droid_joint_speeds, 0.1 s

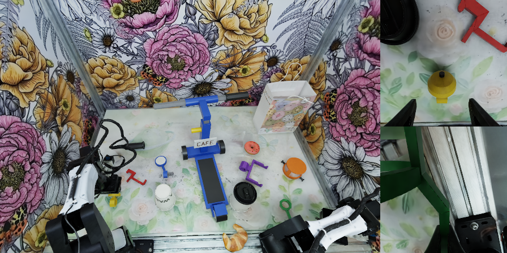R joints -74 46 32 -66 0 35, 38 -434 64, 5 -17 -98, -94 32 -10, 9. L joints 24 75 52 -62 2 23, 206 388 83, 9 -1 -100, 0 -100 1, 68. Camera -109 72 860, 64 -2 -77, -3 -100 0

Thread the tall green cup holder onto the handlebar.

[0.00, 0.01, 0.01, 0.00, 0.00, 0.00, 1.00, 0.00, 0.00, 0.00, 0.00, 0.00, 0.00, 0.27]
